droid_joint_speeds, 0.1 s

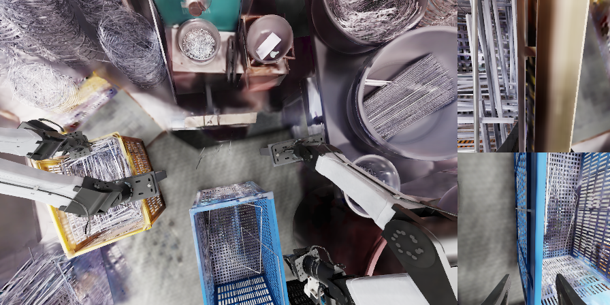R joints 171 117 69 -28 14 -9, -392 -204 -19, -18 28 -94, 6 96 27, 50. L joints 42 144 47 19 -9 -54, 213 541 -208, 4 25 -97, 99 11 7, 27. Camera 55 1 554, -2 -10 -99, -22 -97 10

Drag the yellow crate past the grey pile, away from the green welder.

[0.00, 0.00, 0.00, 0.00, 0.00, 0.00, 0.47, 0.06, 0.05, 0.29, -0.43, 0.15, 0.04, 0.68]
